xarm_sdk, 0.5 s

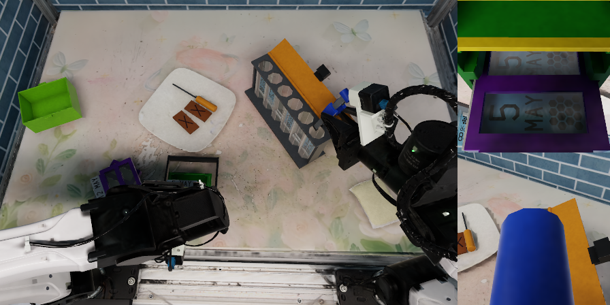R 291 -173 216, 81 51 -29, 54 -84 3, 25. L 171 108 137, 60 -2 -80, 1 100 -1, 60. Camera 14 -2 709, 38 3 -93, 3 -100 -3
right.set_servo_cartesian([291.5, -173.0, 216.3, 174.7, -73.3, 37.5])
right.set_gripper_position(229)
left.set_servo_cartesian([171.2, 108.4, 136.5, -179.1, 36.9, 179.8])
left.set_gripper_position(555)

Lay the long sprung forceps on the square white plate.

right.set_servo_cartesian([291.6, -173.0, 216.6, 174.6, -73.4, 37.6])
right.set_gripper_position(226)
left.set_servo_cartesian([171.3, 104.1, 119.7, -179.0, 36.8, 179.2])
left.set_gripper_position(175)
